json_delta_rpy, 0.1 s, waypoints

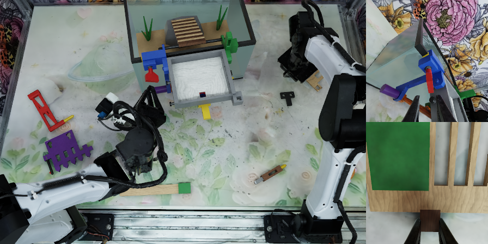R 471 -335 14, 17 -20 -96, -77 -64 0, 23. L 314 101 192, 99 -5 -10, 6 -52 85, 23. Camera -1 3 844, 34 2 -94, 1 -100 -2

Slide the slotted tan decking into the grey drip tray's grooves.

{"right": {"position": {"x": -1.6, "y": 0.0, "z": 34.0}, "rotation": {"roll": 0.5, "pitch": 0.0, "yaw": -0.7}, "grip": 0.00}, "left": {"position": {"x": -0.2, "y": 0.2, "z": -0.2}, "rotation": {"roll": 0.2, "pitch": -0.1, "yaw": -0.3}}}
